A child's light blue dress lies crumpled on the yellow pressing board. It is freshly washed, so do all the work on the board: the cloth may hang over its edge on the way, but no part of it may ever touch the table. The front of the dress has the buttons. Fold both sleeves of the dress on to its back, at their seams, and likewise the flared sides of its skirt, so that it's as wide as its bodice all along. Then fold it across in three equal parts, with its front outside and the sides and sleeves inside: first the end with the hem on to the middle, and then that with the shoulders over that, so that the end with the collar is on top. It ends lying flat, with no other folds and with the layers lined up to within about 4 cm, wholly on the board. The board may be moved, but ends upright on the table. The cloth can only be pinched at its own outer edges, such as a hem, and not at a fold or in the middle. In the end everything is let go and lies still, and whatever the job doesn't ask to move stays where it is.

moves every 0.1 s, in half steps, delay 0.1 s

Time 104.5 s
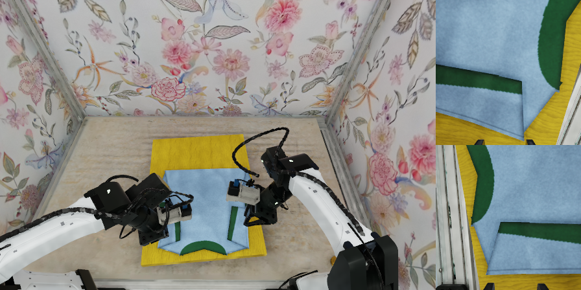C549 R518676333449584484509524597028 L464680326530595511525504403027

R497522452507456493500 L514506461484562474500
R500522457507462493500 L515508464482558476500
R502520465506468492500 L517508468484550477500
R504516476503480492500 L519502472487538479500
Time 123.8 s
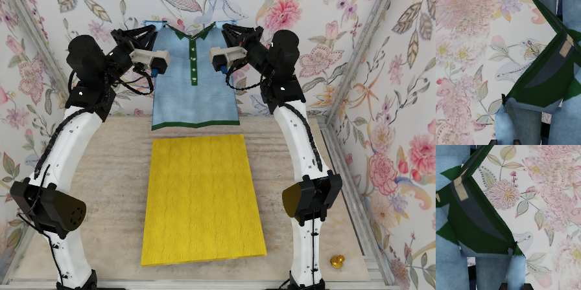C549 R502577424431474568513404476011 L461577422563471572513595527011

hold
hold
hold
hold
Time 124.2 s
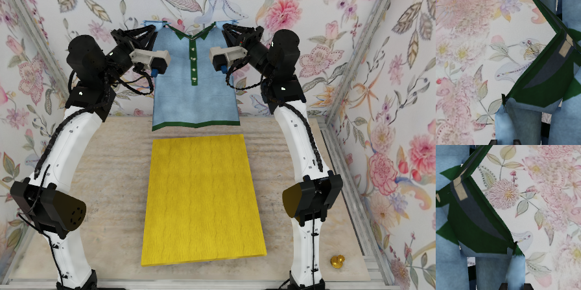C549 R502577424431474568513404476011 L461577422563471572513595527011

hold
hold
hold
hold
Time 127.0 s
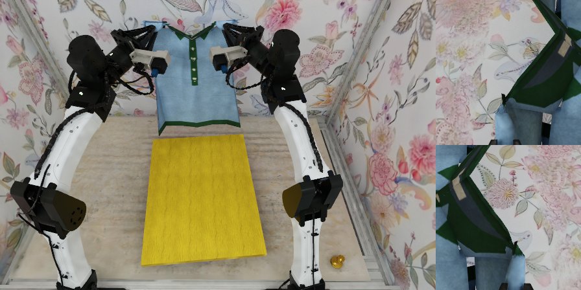C549 R502577424432474568513404476011 L461577422563471572513595527010

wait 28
R498506506 L498504506
R498512513502500501500 L498510513503500499500
R498516521 L498516521
R497524529502500501500 L498522528
R494536537 L498530535502500501500
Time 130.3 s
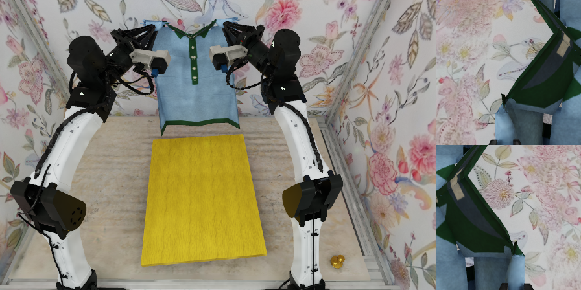C549 R502575424432472567513405473011 L461577422562469572514595529010

R494544542 L497534539
R494544542497500501500 L496536538
R496540538 L495532535500502500500
R498538535 L496532531
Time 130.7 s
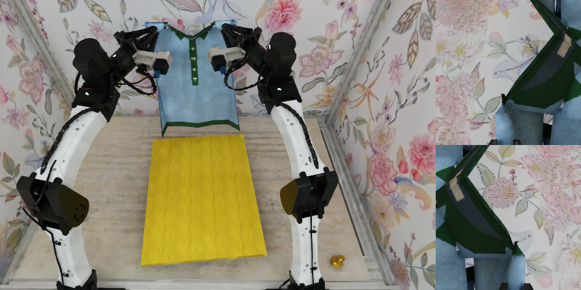C549 R501579428432471567514405473010 L461580426562468572514595530010

R498540535496500499500 L496534531497502501500
R499554533485498494500 L497550529485502504500
R497570532474498492500 L497564529474502506500
R498588528460496487500 L498582525462504510500
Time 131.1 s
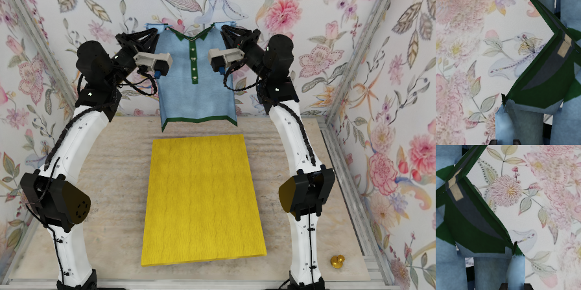C549 R501581430432471567514405473010 L461583429562469572514595529010

R496604524451496483500 L499596523452506511500
R497590493457496485500 L500580493457504510500
R498574467463496487500 L501556462466504508500
R501560442471496490500 L503534432474504506500
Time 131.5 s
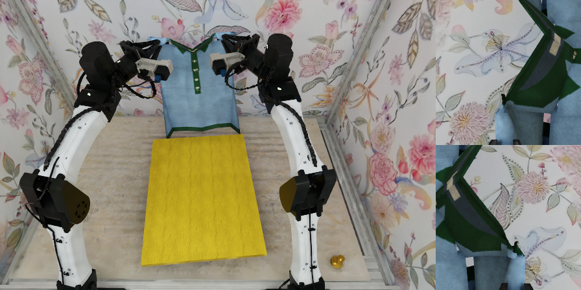C549 R502591432431487571509401491010 L460595431564485576510599511010

R504516416484496492500 L504496409485504504500
R506490405492496494500 L504474399492502502500
R505486404495496494500 L507474401493502503500
R500502411490496493500 L506488410491502503500
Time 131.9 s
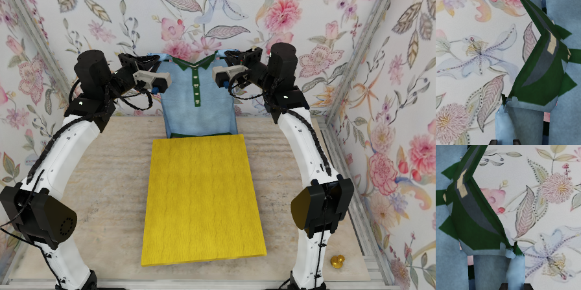C549 R504595421430497572506400501010 L461598419565494576508600501010

R496522417484496492500 L505506418486500503500
R496534425480496491500 L504518423482500505500
R497540426477498491500 L504520423481500504500
R500540422477498491500 L502516422479500503500
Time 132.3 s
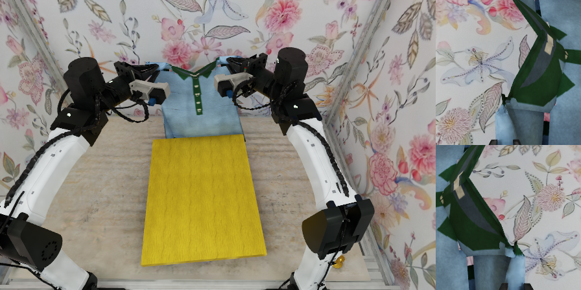C549 R505593408429500571505400505010 L462597405566499575507600496010

R501540421474498492500 L502514419477500501500
R502540419471498493500 L502518419474500502500
R501544421470498491500 L502524419472500503500
R500554422464498492500 L502534419467500502500
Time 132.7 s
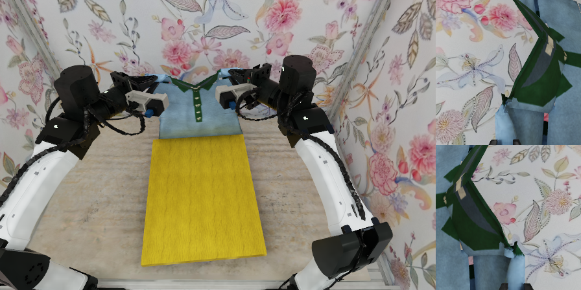C549 R506593395429507570503401513010 L463597393567505574506599488010

R501562423460498492500 L502540422464498502500
R500570425455498491500 L501548423460498502500
R501576423452498492500 L500550425457498502500
R501584421448498491500 L498560424454500503500
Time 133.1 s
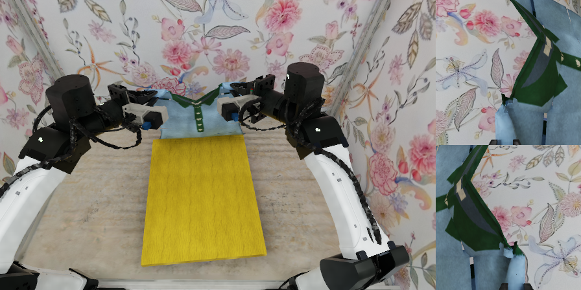C549 R506596383429517568500403525010 L464600380567515573506597475010

R503590417445498492500 L501566421452500503500
R503598417444498491500 L500574418452500503500
R503604417442496492500 L500580418450500502500
R502594433450496492500 L497570437460498502500
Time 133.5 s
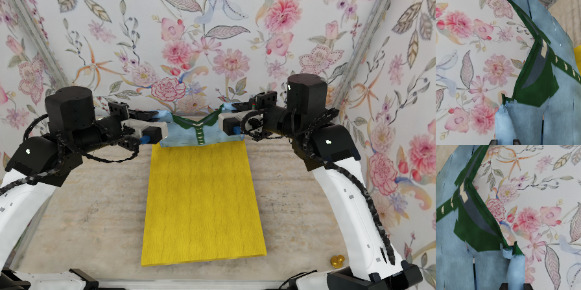C549 R507603372430532564498409542010 L465607368567529568505590456010

R502594433450496492500 L497568440457500502500
R500596430445496492500 L499570437454500503500
R499586437452496492500 L499560444460502502500
R502588433450496492500 L498566438457502502500
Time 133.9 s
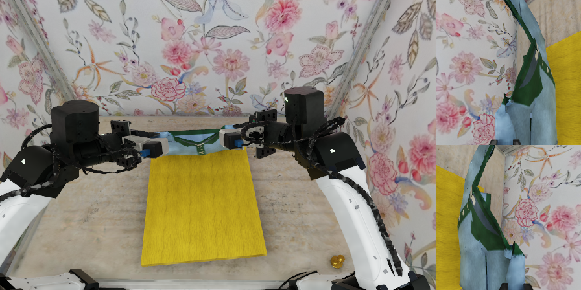C549 R508612364431545556496419559010 L466616360567542561505580440010

R502592429448496491500 L499570434456502501500
R501584435453494495500 L502560441461504500500
R501588431451494493500 L502566436461504500500
R500592425450494495500 L503568435460506499500
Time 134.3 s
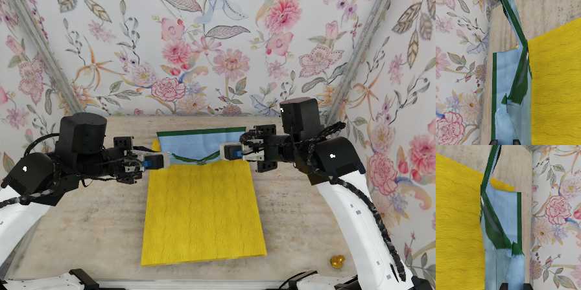C549 R509621357432556548493431572010 L466625352566552553504569427010

R497584430455492496500 L504562437462506499500
R497586426453492497500 L505562436461506497500
R497588426451492498500 L506566434459508496500
R497580430455492498500 L506560438463508497500
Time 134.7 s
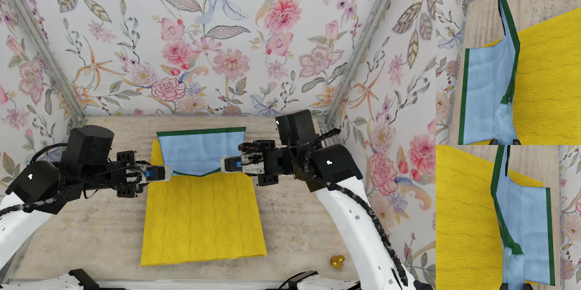C549 R510631350434565539492443582010 L466634345567560544504556417010

R495584429451490498500 L506566441461508497500
R495588429448490498500 L506570441458508498500
R496582435452490499500 L507562447461510497500
R496586432450490500500 L507566444461510497500
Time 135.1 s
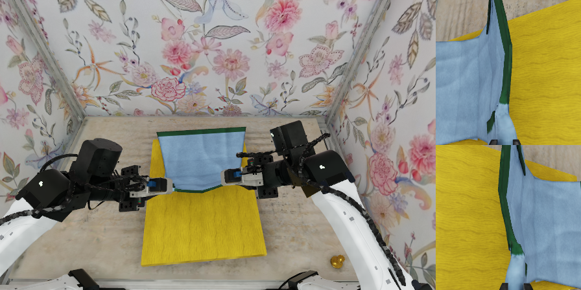C549 R510641344435572527490457590010 L466645339567567533503541409010

R497586430450490500500 L508568442459512496500
R496578435454490500500 L506560448463512497500
R497578430455490498500 L508558445466512496500
R497580426457488500500 L511560442469514496500
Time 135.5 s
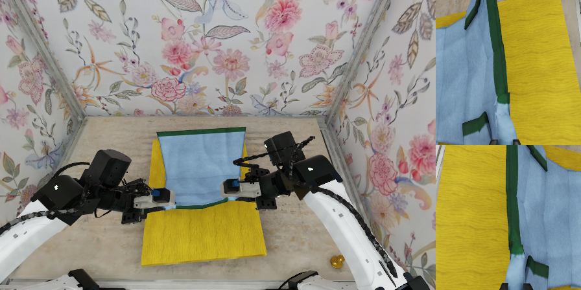C549 R511653339437576514487473595010 L466656333567572520501526403010

R498570428461490500500 L508554445472512495500
R497570426464488500500 L509552444476514496500
R497568423468486500500 L512552440479516495500
R496562427471488500500 L511544445481514496500
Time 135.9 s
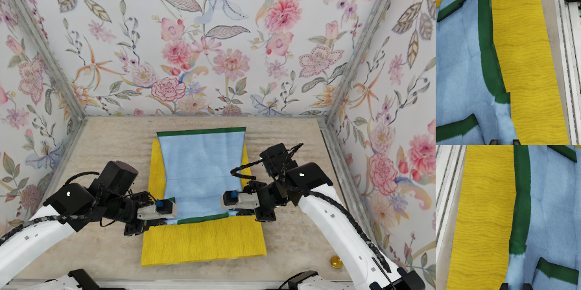C549 R511664333439579502484485598010 L467666327566574509497515401010

R499566427474488499500 L509550444483516500500
R499568427478486497500 L509552444486516503500
R500562432478488497500 L507546447488516504500
R499564437481488492500 L504548452490516510500
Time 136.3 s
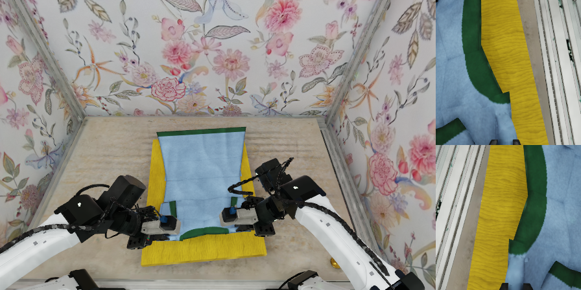C549 R511673325441581494479491597010 L468676319565576500490509401010

R501562445485490490500 L503546461494514513500
R505564446487490487500 L501552462496514517500
R509550455488494489500 L497544472494508515500
R510544463489494488500 L496538481496506517500
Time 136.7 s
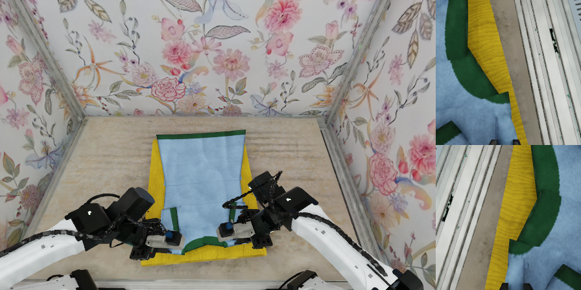C549 R510681320444583490473493596010 L469683313560580495482507402010

R509542465490496486500 L496534485496506517500
R510544463488494485500 L494536484495506518500
R513544463487496484500 L492534483495506518500
R514540466486498485500 L491530482494504515500
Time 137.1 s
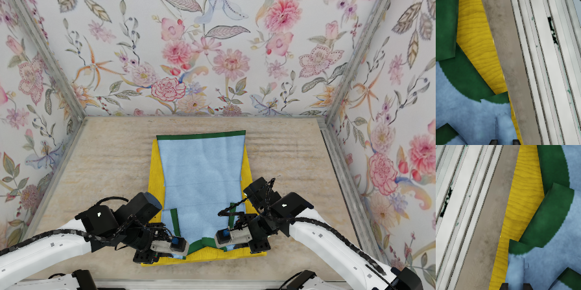C549 R510685319448585491471492595010 L469687312555583494479507402010

R514540466486496485500 L491530482494504515500
R515540464486496485500 L490530483494504515500
R515542464484496484500 L488530482494506515500
R516536465485498487500 L488526482493504514500
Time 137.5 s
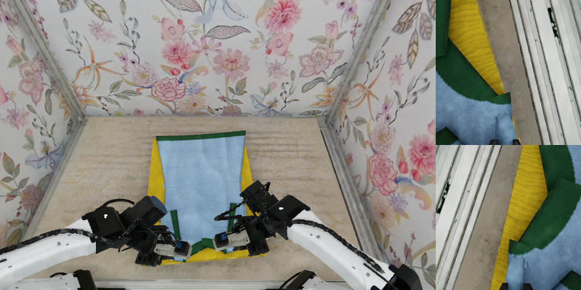C549 R509688318451587492469492595010 L470690312551586494477507403010

R517530468483498489500 L488520482492504512500
R517526468483498489500 L487516484492502509500
R515524467482498490500 L487514484493502507500
R516524465482498490500 L487512484493502507500
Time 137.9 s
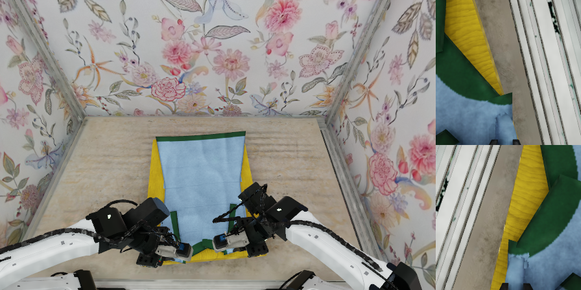C549 R510689318453588492469492595010 L470691311549587494477507403010

R516522465484498492500 L488512485493504507500
R514520469486498493500 L488508485493504507500
R510512475489498495500 L490508486493502507500
R507506483489498498500 L492504490495502504500
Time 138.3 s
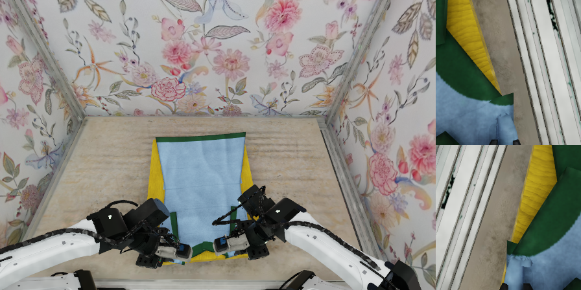C549 R511692316455589489469496595010 L469692311547588493477505403010

R503502488493498500500 L497502493
R500500493 L499500494
R499498497
hold
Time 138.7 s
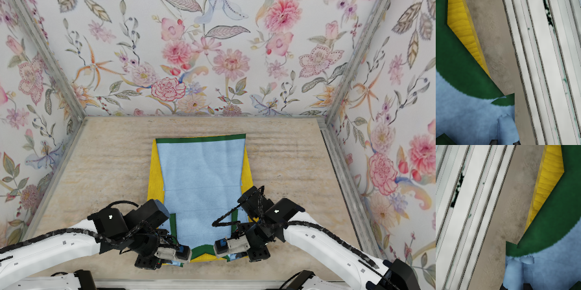C549 R511692314456589486468499595010 L468693310546589492476503403010

hold
hold
hold
hold
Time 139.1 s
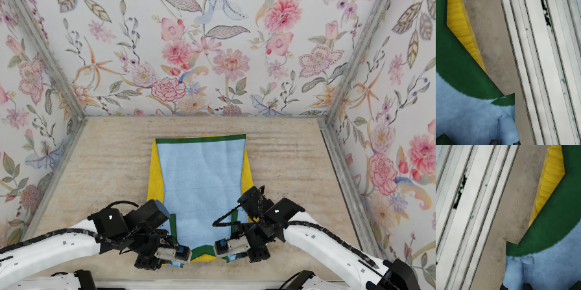C549 R511692314456588485468500595010 L468693309546588491476503403010

hold
hold
R500500500501502498519 L501498503500500500518
R500500500501502498519 L501498503500500500518
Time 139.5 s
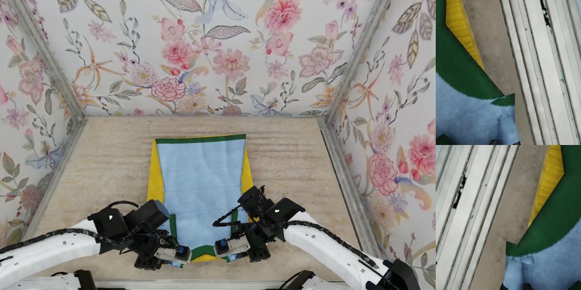C549 R511692314455588485468500595014 L468693309546588491476502403013

R500500500501502498511 L501498503500500500510
L502498504
L502498504
hold
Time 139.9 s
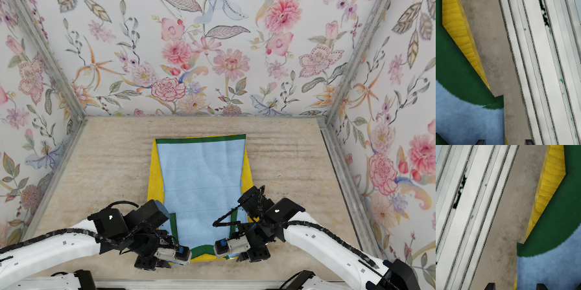C549 R511692314455588485468500595028 L468693309546588490476502403027

R508476506501500498515 L495474504501500498515
R514454507503500499515 L487452505501500498515
R518436520504504501519 L483434518503496499519
R517428531506508502512 L481428528504490498512
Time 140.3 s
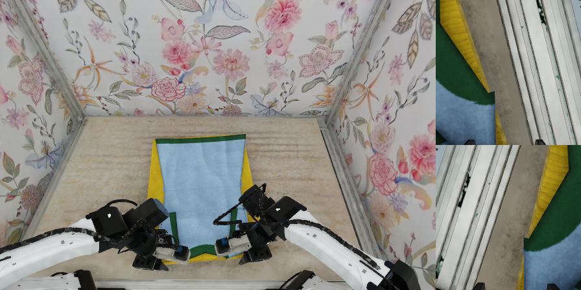C549 R512689314456589485470501595045 L467690309545589490476501403044

R516444547506520499506 L478444546503476502507
R516458559502530497500 L475462558502466504500
R513472574503538495500 L476474571503456507500
R510478584504544493500 L478480582504450508500
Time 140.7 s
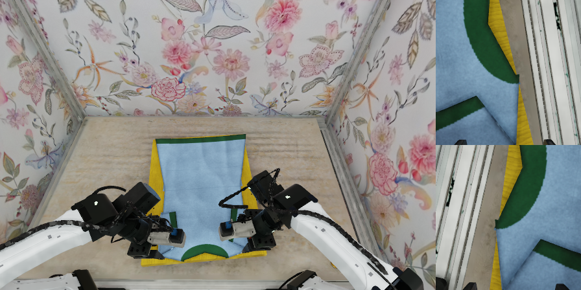C549 R515681322454588492481499598053 L465681316547588496487503401053

R507478592507548493500 L480484590506446509500
R505478600511552495500 L481484596507444507500
R504476604512554496500 L481482599510442507500
R506476608514554497500 L484480602510442507500
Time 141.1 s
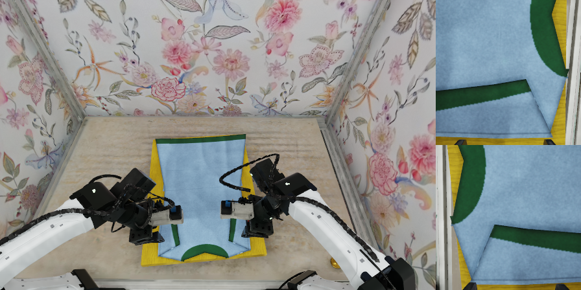C549 R516680333457590501504501600053 L462680328543590507511502401053

R504476612514554497500 L484480605513442506500
R504478614515556496500 L485480608513440506500
R504478614515556496500 L482484609514440505500
R506478615515558496500 L481484610514438505500
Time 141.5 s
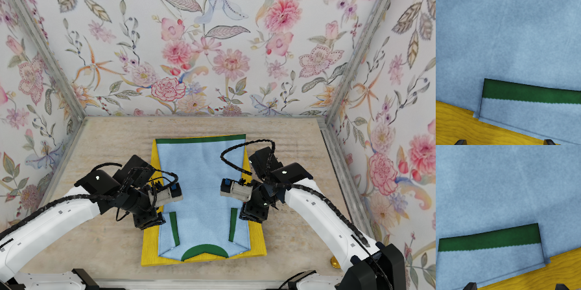C549 R517679346462592513529498596053 L460679341536591519536505407053

R509478618517558497495 L478484611514438505495
R509480618517558497495 L478484611515438506495
R511482616517558497494 L478484611515438506494
R509482618518558495495 L478484611515438506494
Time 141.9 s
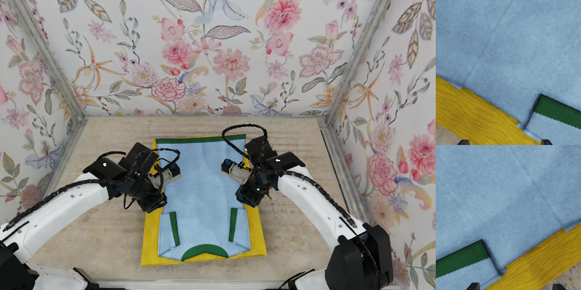C549 R519679360471593524553495585049 L457679355527592529560508420048

R511480619518558495494 L476484610515436506494
R513480620519560496495 L473484610515436506495
R514480618519560496494 L472486609517436507494
R515480617519560496495 L470488608516436508495
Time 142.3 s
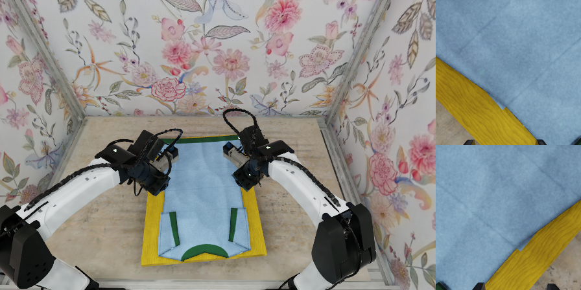C549 R519679374481593532573491568041 L456679369515592536578511439040

R515482617518560495494 L469490607516436508494
R518482616518560495495 L467490606514436507495
R520486613518560495495 L461494599513434509495
R522492607516560494500 L459498596512434511500
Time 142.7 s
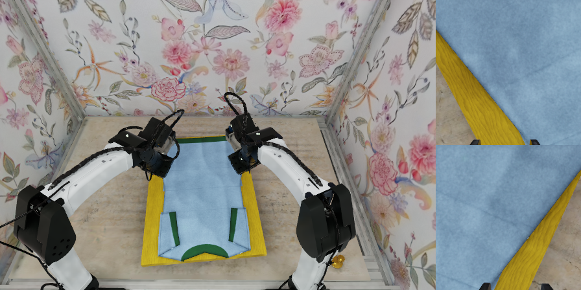C549 R520678389493592540588487546033 L454679385503591542592514463033

R524496603514560493500 L459502593511434512500
R525500602513560492500 L457506592509436511500
R526500593511556491500 L455508583508438513495
R528502580511552491500 L454508571508444513495
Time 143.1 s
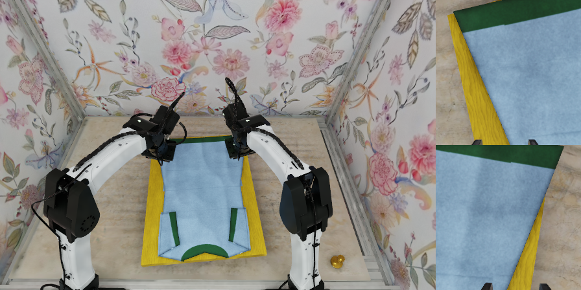C549 R521679404505590543597484520032 L452680400489589543598517489030

R529502564508544491500 L457506556507450514500
R528500541507532490500 L463502533505464513500
R526498537506528492495 L464502529505468513500
R525498534506524492495 L463502526504472512500
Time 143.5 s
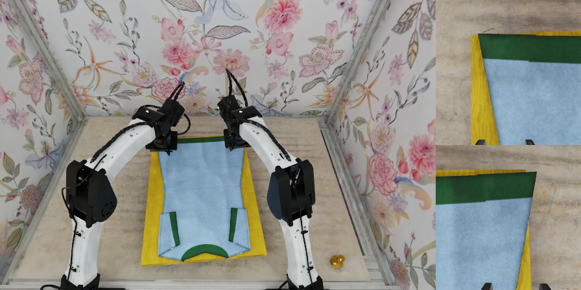C549 R522680412515589543598482502031 L450681408480589542598518508027

R522498539507524493500 L464502531507472512500
R522504535506522492500 L466506528504474512500
R522504532506520492500 L467506524504476512500
R521504529506518492500 L469504525504478512500
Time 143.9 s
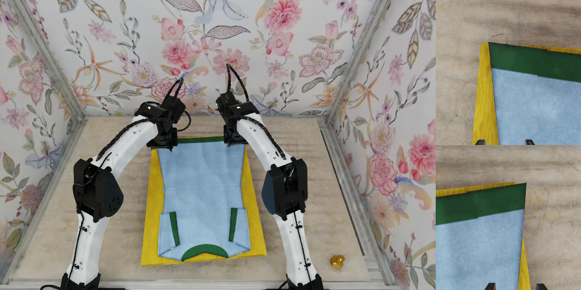C549 R522680416519589542598482493027 L449682412476588540597519517027

R521504529506518492500 L467506521503480514500
R521502529506516492500 L467506521503480514500
R522502525506512492500 L467506514503484514500
R523504516504510491500 L470506509503486514500
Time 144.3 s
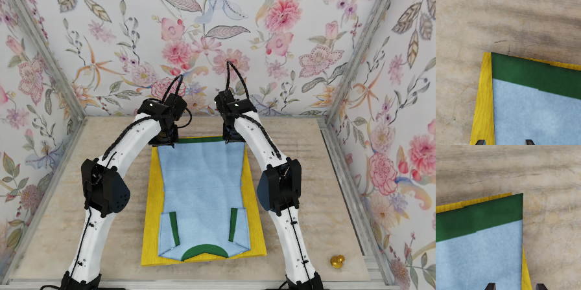C549 R523680419521588542598482487027 L448682415473588539596519523027

R521502512504508491500 L471504504503490514500
R519502515504506491500 L473502508504490512500
R518500517506504492500 L474502509504492512500
R515502517506504492500 L474502509504492512500
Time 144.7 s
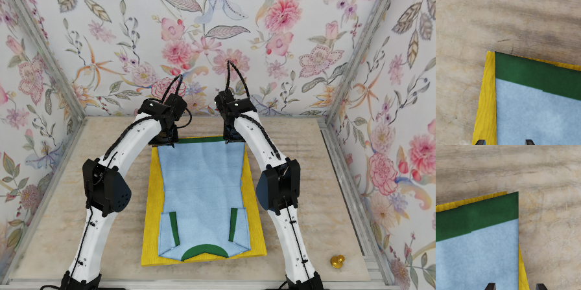C549 R524681418523588541597481486027 L447682414472588538595520524027

R513502513504504493500 L479502510503492509500
R508502513505502496500 L484500506503494507500
R503500509 L491498503
R501496506 L497498501
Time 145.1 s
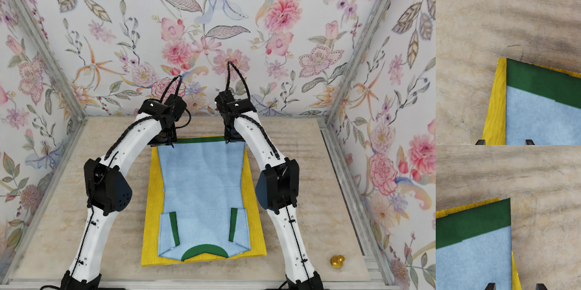C549 R525681420527587541596478484027 L444683416467586538593523528027

hold
hold
R498494499
R498490499
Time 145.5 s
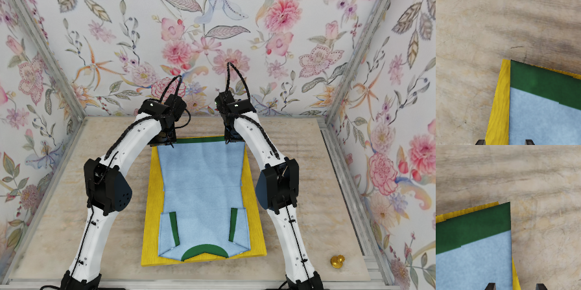C549 R526682420527587542596478484027 L444683416466586538593524529027

R498490499
R499490497
R499490497
R499490497
R498484499
R498486499
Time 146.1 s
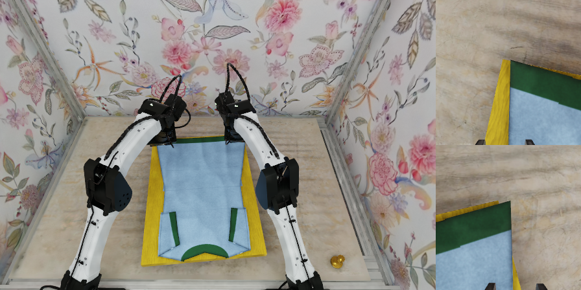C549 R526683420527587542596478484027 L444682416466586538593524529027

R498488499
R498494499
hold
hold
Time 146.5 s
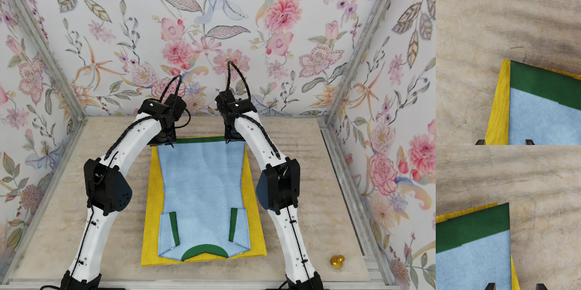C549 R526681420527586543596478483027 L444682416466586538593524529027

hold
R499512504503498499500 L501512503502504501500
R500522510507496500500 L500522507504506501500
R502530516511494498500 L498532511506506502500
R499530526517492500500 L497514515513508499500
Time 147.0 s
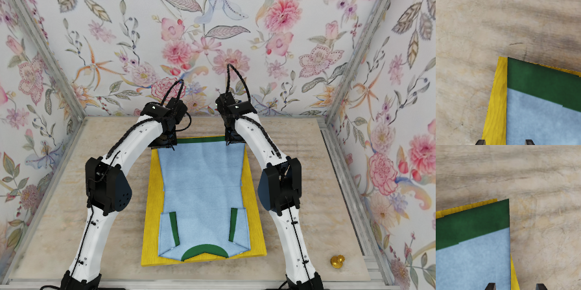C549 R526683419527586542596477485027 L444689415465586536593527527027

R499524533520494499500 L500488522519508496500
R501520534522494500500 L500482524521508495500
R500514532519496501500 L500488522517504497500
R500512524514498500500 L497494515513502499500
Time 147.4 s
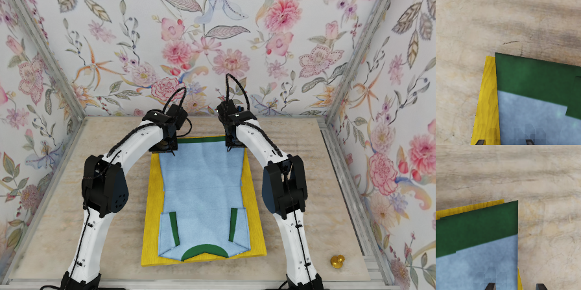C549 R526689421525584547597478488027 L444693416466585540593526525027

R500510522510500500500 L493500510510502500500
R502514516508502498500 L493508503
R503514509506502499500 L493506500
R505514506 L494506498
